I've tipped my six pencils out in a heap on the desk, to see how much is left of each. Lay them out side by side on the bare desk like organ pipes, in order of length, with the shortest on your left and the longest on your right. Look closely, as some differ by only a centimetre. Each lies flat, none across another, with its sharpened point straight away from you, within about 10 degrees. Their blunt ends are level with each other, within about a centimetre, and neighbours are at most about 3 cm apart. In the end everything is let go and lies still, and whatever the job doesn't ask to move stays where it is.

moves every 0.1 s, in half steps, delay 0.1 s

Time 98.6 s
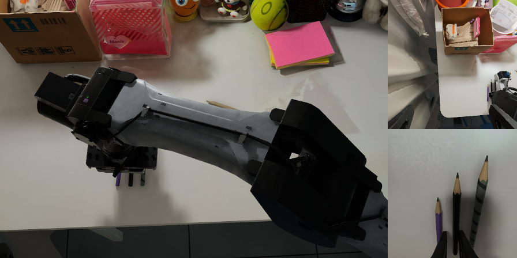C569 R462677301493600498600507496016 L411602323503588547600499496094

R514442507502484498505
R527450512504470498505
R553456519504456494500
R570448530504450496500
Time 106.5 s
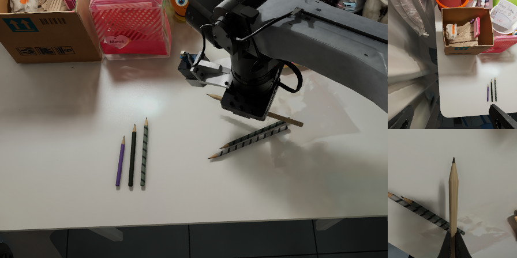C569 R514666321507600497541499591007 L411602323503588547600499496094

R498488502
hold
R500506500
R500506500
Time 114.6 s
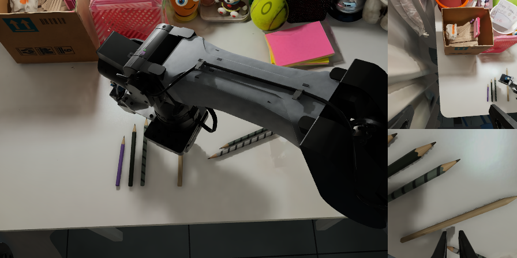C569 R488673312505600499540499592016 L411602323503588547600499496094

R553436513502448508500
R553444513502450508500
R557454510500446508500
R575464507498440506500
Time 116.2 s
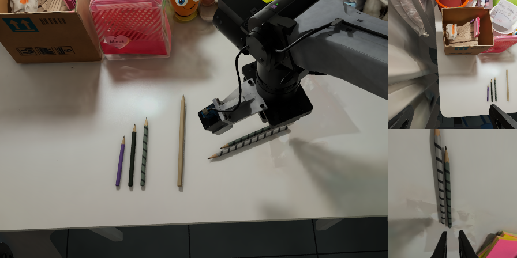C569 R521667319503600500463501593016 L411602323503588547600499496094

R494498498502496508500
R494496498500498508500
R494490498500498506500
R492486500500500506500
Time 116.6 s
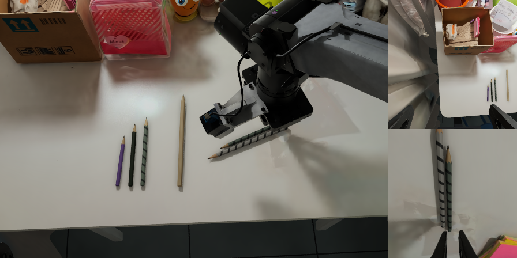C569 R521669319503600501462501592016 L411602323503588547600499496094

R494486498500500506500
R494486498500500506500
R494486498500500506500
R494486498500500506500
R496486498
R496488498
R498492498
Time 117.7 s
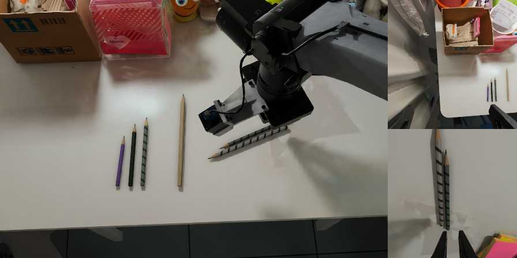C569 R520667319500600501461499592016 L411602323503588547600499496094

R502516498
R502530496
R502532496
R500534498
R496534504
R496538504
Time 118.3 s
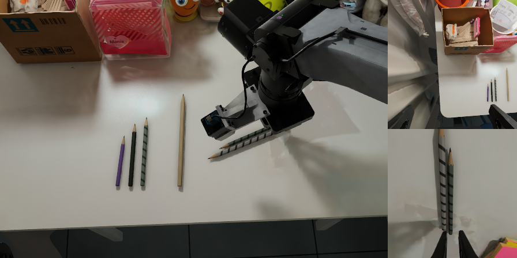C569 R521670318500600501461499592016 L411602323503588547600499496094

R498538502
R498534502
R500530500
R500526500
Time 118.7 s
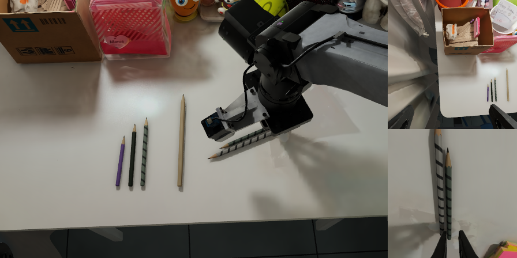C569 R520671318499600502461497592016 L411602323503588547600499496094

R500526498
R502526498496500496500
R502532496496500496500
R502534496
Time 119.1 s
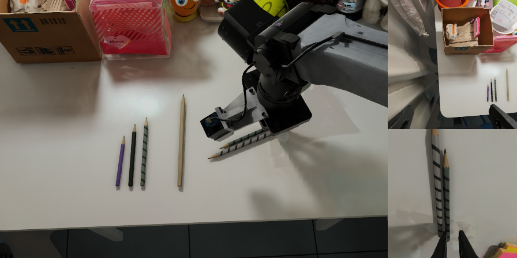C569 R520673319499600502461498592016 L411602323503588547600499496094

R502526498
R498518500
R498516502
R498514500
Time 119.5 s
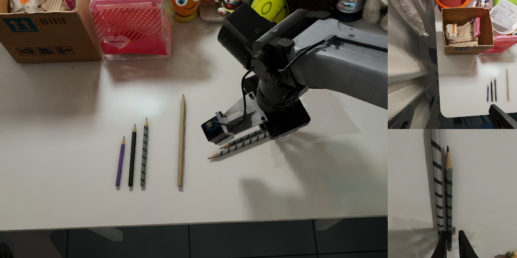C569 R520676318500600502461498592016 L411602323503588547600499496094

R500512500
R500510500
R500508498
R500508498
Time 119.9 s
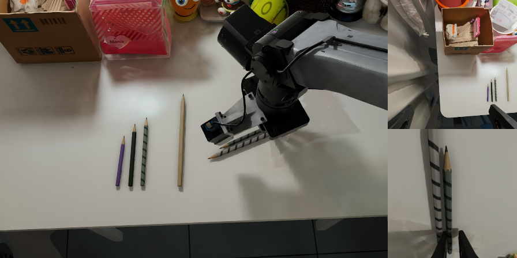C569 R520677318499600502461498592016 L411602323503588547600499496094

R502508498
R502506498
R500504498
hold
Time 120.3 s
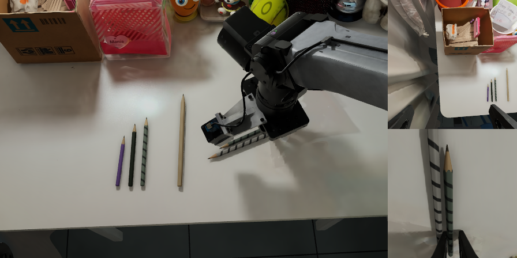C569 R520677318500600501461499592016 L411602323503588547600499496094

R500500500500500500495
R500500500500500500495
R500500500500500500494
R498500502500500500495
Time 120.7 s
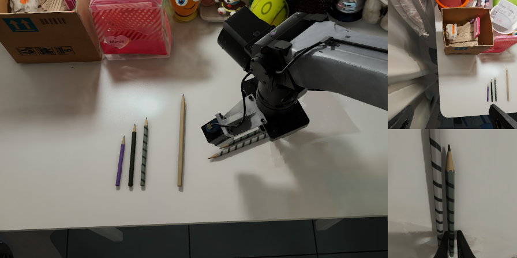C569 R520677318500600500461500592010 L411602323503588547600499496094

R498500504500500500495
R498500504502500500495
R498500504502500500495
R498500504
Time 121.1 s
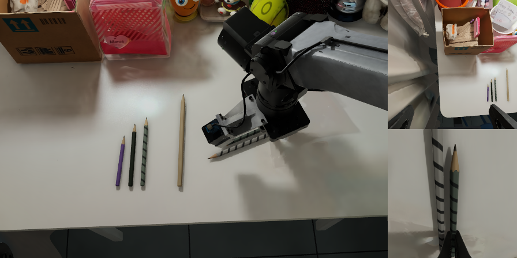C569 R521677318500600500461500592006 L411602323503588547600499496094

R498500504502500500506
R498492504
R500484504
R500466504
R498448504
R500430502
R504416498
R508430494
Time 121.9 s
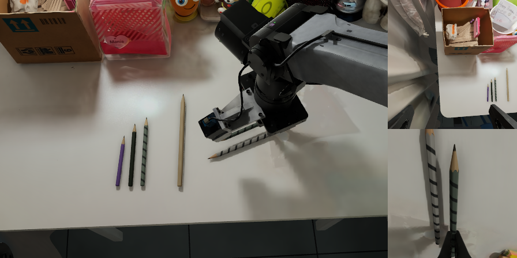C569 R519673319500600500461500592006 L411602323503588547600499496094

R509444491
R511458489
R509466491
R506466494
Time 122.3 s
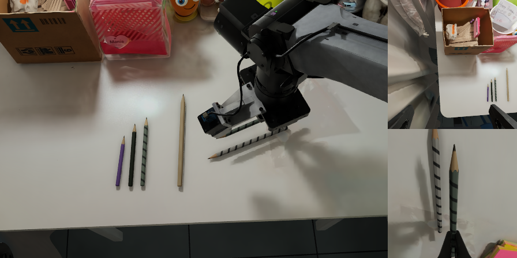C569 R520670319501600499461501592006 L411602323503588547600499496094

R504468498
R502478500
R500490502
hold
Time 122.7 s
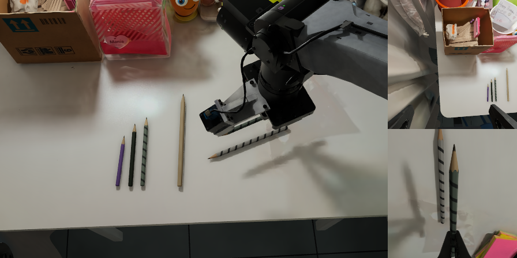C569 R520665318500600501461499592006 L411602323503588547600499496094

R500504500
R498504502
R498504500
R500504500
R500504502
R500504502
R498504500
R498504500
R498504500
R500504502498538500500
R500504502498574500500
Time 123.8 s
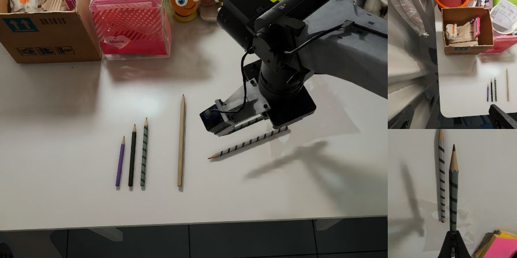C569 R520665318500600501464499593006 L411602323503588547600499496094

R498504500498606500500
R498504500498622500500
R498504500498630500500
R498504500498634500500
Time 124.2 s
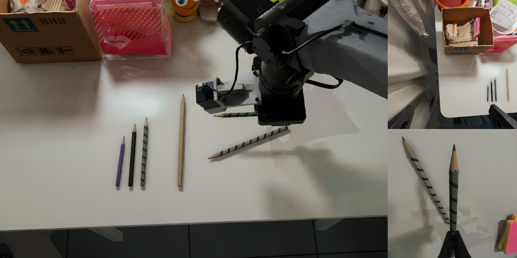C569 R521665318501600501515499599006 L411602323503588547600499496094

R477504491498614500500
R457504487498596500500
R433506478498578500500
R418508467496566500500
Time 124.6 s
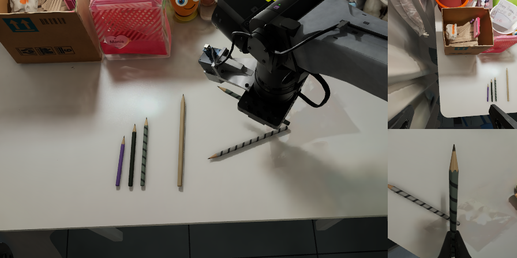C569 R516664318500600502560498580006 L411602323503588547600499496094

R432508470496552498500
R434508470496550498500
R432508470496552498500
R440508474496546498500
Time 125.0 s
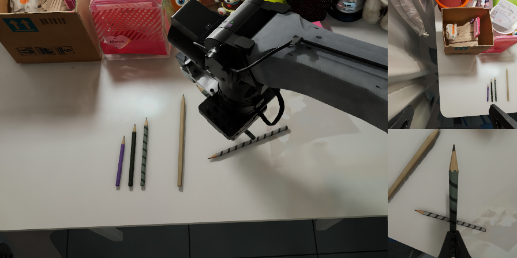C569 R504665314500600502577499564006 L411602323503588547600499496094

R434510470496546496500
R432508468496550496500
R440508472496544496500
R438512468496544496500
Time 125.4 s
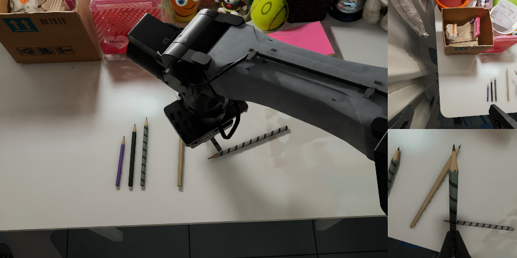C569 R491665310499600501588500547006 L411602323503588547600499496094

R438514466494548494500
R444516473496544496500
R444522469496544494500
R454526469496544494500
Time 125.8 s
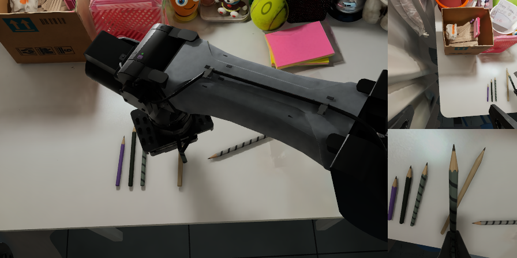C569 R481665306499600501596500529006 L411602323503588547600499496094

R456526475496542494500
R466532476496544494500
R477532481496544494500
R483532485496542494500
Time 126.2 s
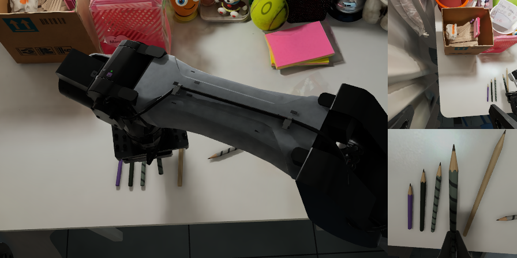C569 R474668304500600500600500510006 L411602323503588547600499496094

R489526489498530494500
R493526490498518496500
R499526490498510496500
R500530492498506496500
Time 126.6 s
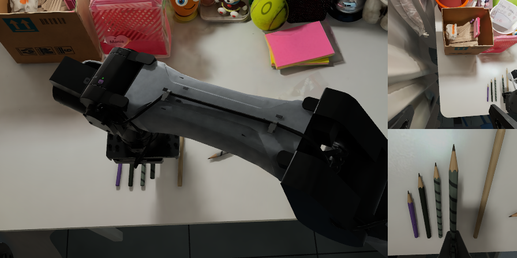C569 R473670303500600499600500498006 L411602323503588547600499496094

R501534492
R501538492
R503544492
R501538492
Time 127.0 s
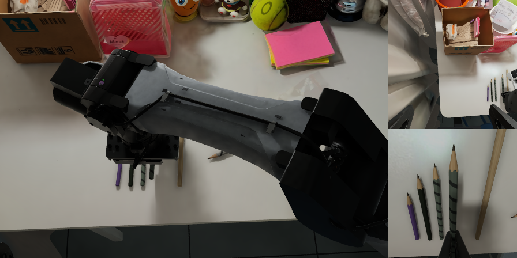C569 R472671303500600499600500496006 L411602323503588547600499496094

R503534492
R503528492
R503528492
R503526492
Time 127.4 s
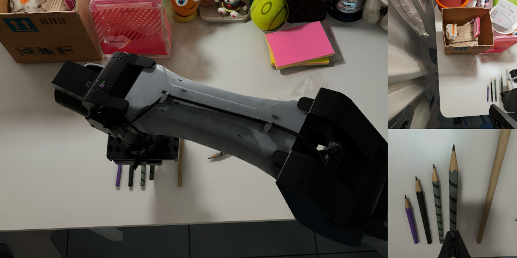C569 R472672303500600499600500496006 L411602323503588547600499496094

R503526492
R505524492
R504516494
R500506496
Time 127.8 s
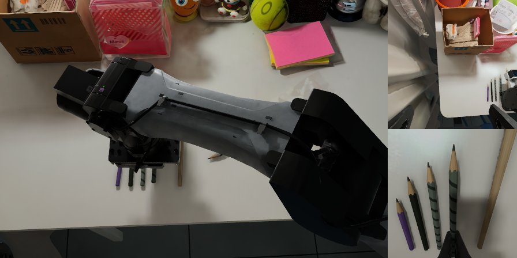C569 R473676302502600498600498496006 L411602323503588547600499496094

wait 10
R500500502
R500504502
R500508500
R500510500
R502510500
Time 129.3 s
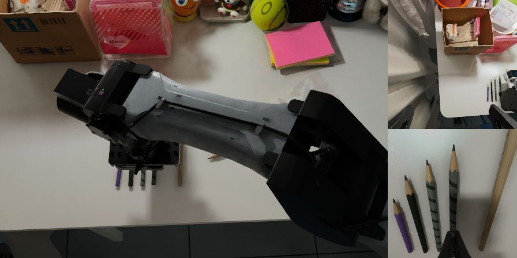C569 R472676302501600499600499496006 L411602323503588547600499496094

R504510500
R506510498500500498514
R506510498500500498510
R506510498500500498506
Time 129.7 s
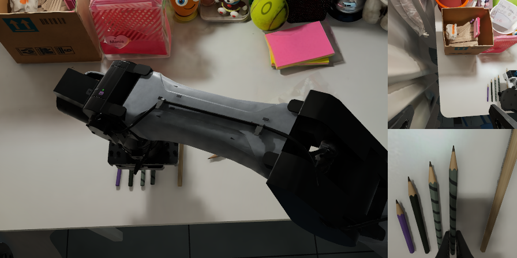C569 R472676302501600499600499496017 L411602323503588547600499496094

R504506500
hold
hold
R502492500
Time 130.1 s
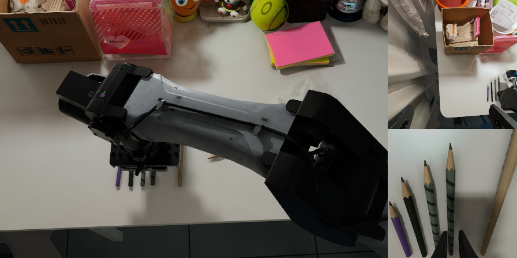C569 R473677302501600498600498496016 L411602323503588547600499496094

R502482500
R502462500
R502442500
R498444502500458500500
R500456502500416502500
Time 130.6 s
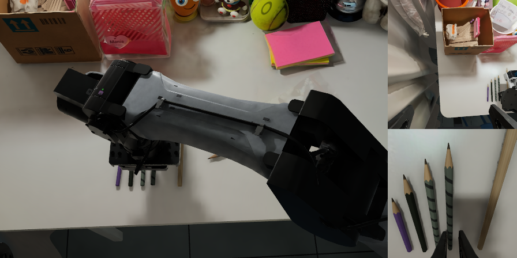C569 R472673302502600498600498499016 L411602323503588547600499496094

R504472498500380500500
R506482498500362500500
R504482500500354502500
R502482500500348502500
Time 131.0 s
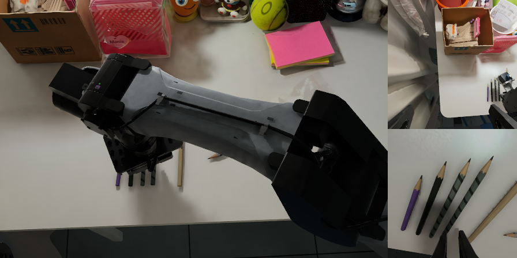C569 R473672302502600499584499554016 L411602323503588547600499496094

R520474503500370502505
R539464508500394502505
R563452514502418504500
R570430526505430510500
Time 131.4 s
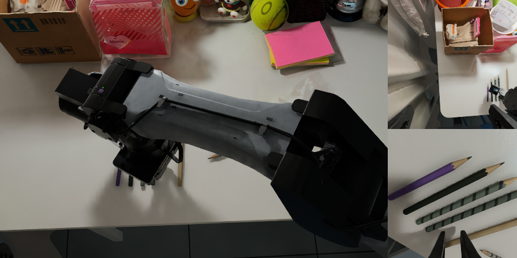C569 R478674300507600496542500591021 L411602323503588547600499496094

R550424533507448516500
R548430535507450516500
R556446529505448514500
R551460519502456508500
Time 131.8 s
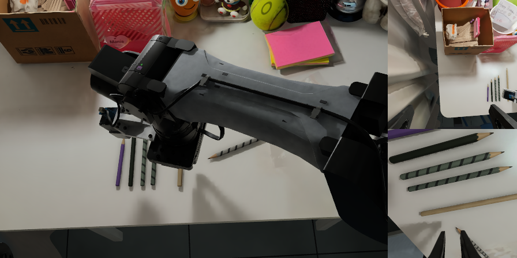C569 R489668304505600498520501598021 L411602323503588547600499496094

R556462523503454510500
R560462526505450512500
R551466519503458510500
R550468523505458512500
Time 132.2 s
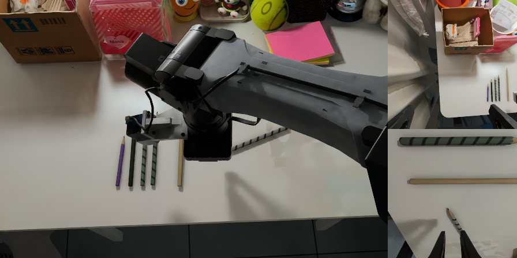C569 R500666307506600498500502600021 L411602323503588547600499496094

R541474521505458512500
R547480517503458510500
R531476516505468510500
R523476519505468512500
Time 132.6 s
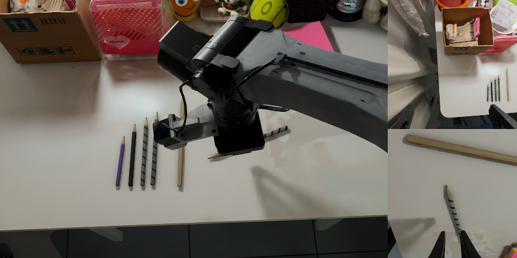C569 R508667309505600498483503599021 L411602323503588547600499496094

R519476515505466512500
R521478513505466510500
R519476511505470510500
R511480509505478510500
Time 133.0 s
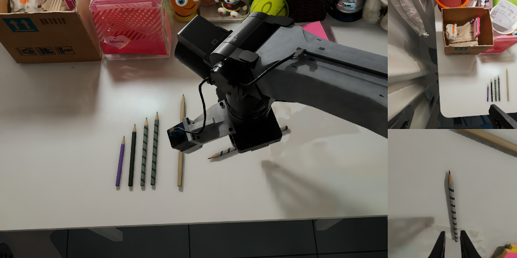C569 R511667310504600499470502595021 L411602323503588547600499496094

R502486506503486510500
R498492506502492508500
R498494506502496508500
R498494504502498508500
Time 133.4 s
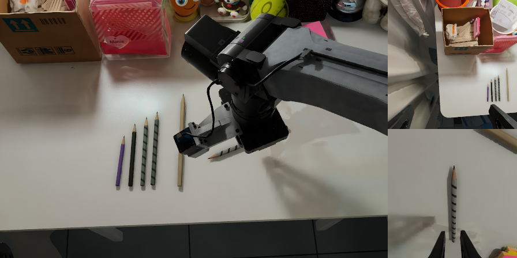C569 R512668310503600500465501594021 L411602323503588547600499496094

R498490504502498506500
R498486504502498506500
R498484504502498506500
R498484504500498506500
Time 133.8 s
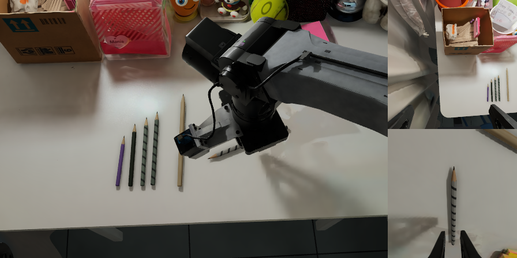C569 R512669310502600500464501593021 L411602323503588547600499496094

R500484504
R500484502
R498484502
R496486498
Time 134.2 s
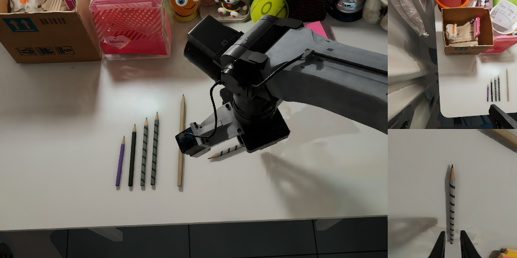C569 R512668311501600501464500593021 L411602323503588547600499496094

R496490498
R498496498
hold
hold
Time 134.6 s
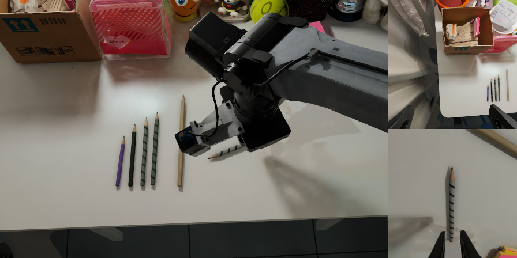C569 R512667311500600500463500593021 L411602323503588547600499496094

hold
hold
hold
hold
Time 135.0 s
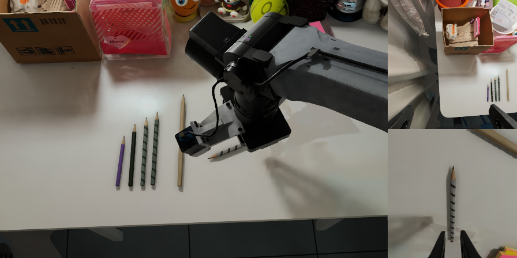C569 R512667311500600500463500593021 L411602323503588547600499496094

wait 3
R502516500
R502532500
R502546500
R504560498
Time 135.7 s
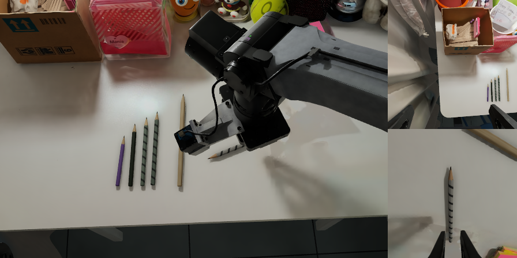C569 R511668311499600501464499593021 L411602323503588547600499496094

R504560498
R502560498
R502552498
R504546496
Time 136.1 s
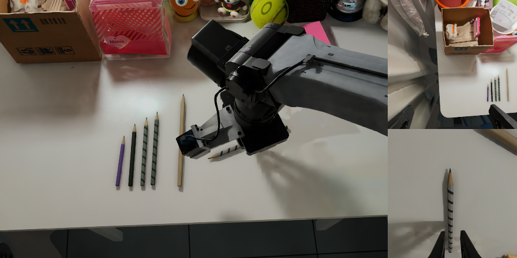C569 R511673311498600501464498593021 L411602323503588547600499496094

R504538496
R506534494
R508532494
R507532492
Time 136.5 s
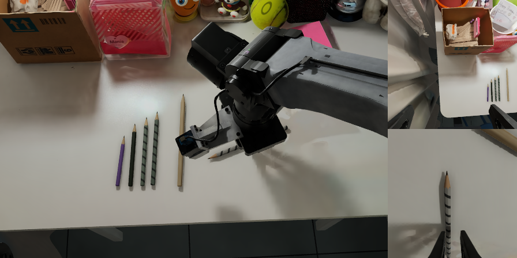C569 R511674312497600502464497593021 L411602323503588547600499496094

R509532491496500496495
R507526492496500496495
R504514496498500498492
R498504500500500500493
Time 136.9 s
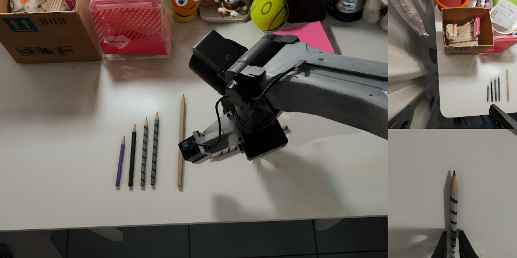C569 R512677311500600500464500593014 L411602323503588547600499496094

R498500500500500500494
R498500500500500500495
R500500500500500500495
R500500500500500500495
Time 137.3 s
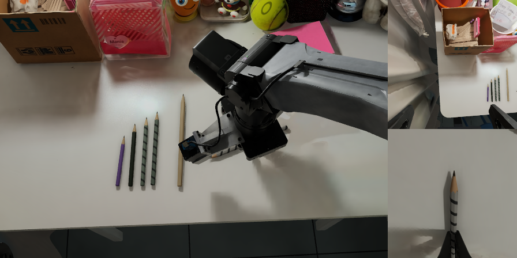C569 R512677311499600500464500593006 L411602323503588547600499496094

R500500500500500500495
hold
R498500500500500500506
R500492500
R500484500
R500466500
R498448500
R498428502
R500416500
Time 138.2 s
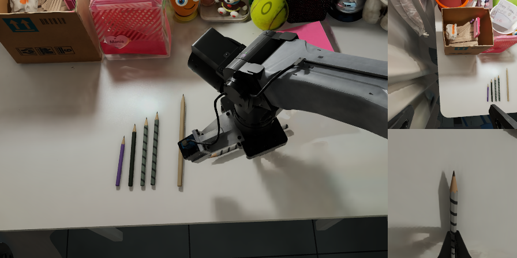C569 R511675311500600500464500593006 L411602323503588547600499496094

R504428496
R506444494
R506460494
R504466496
